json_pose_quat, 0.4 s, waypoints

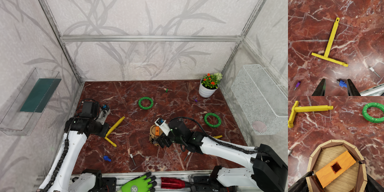R 233 -35 105, 46 55 -69, 75 -66 -2, 81. L 232 263 181, 40 -15 -90, -34 -94 0, 34. Camera -124 66 885, 63 -1 -78, -1 -100 1
{"right": {"position": [0.233, -0.035, 0.105], "rotation": [0.170, -0.839, -0.378, -0.352], "gripper": 0.081}, "left": {"position": [0.232, 0.263, 0.181], "rotation": [0.040, 0.961, -0.170, 0.215], "gripper": 0.034}}

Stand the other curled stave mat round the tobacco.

{"right": {"position": [0.236, -0.030, 0.105], "rotation": [0.169, -0.842, -0.374, -0.350], "gripper": 0.041}}
